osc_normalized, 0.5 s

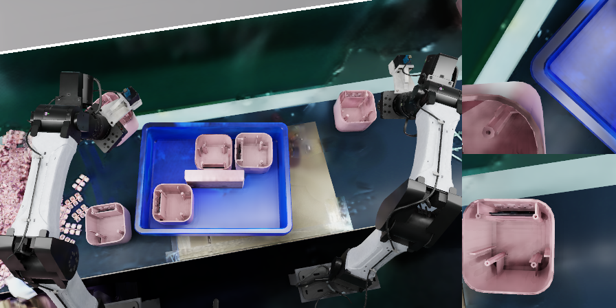R 398 -499 161, 42 2 -91, -12 -99 -8, 25. L 435 174 181, 24 -29 -93, -84 -54 -4, 5. Camera 45 -34 1051, 31 -5 -95, -17 -99 0

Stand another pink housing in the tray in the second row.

[0.000, 0.000, 0.000, 0.000, 0.000, 0.000, 0.45, -0.290, -0.343, 0.025, -0.017, -0.025, 0.352, 1.00]
